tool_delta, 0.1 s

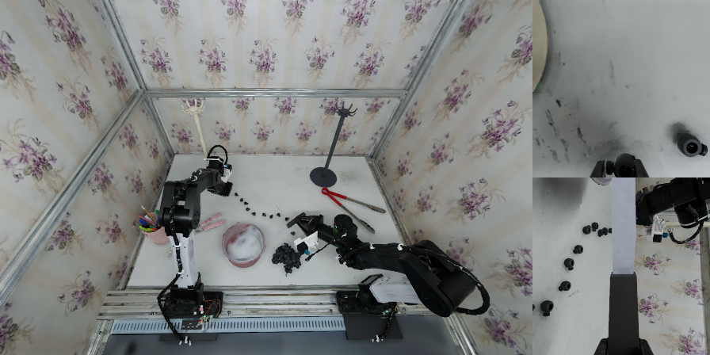R 137 748 422, -77 24 59, -17 -97 16, 17. L -187 844 632, 11 92 38, 96 1 -30, 19. Camera 874, 1 76 65, 100 -1 0

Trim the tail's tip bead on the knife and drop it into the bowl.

R500500500500500500483 L493557440494498516487
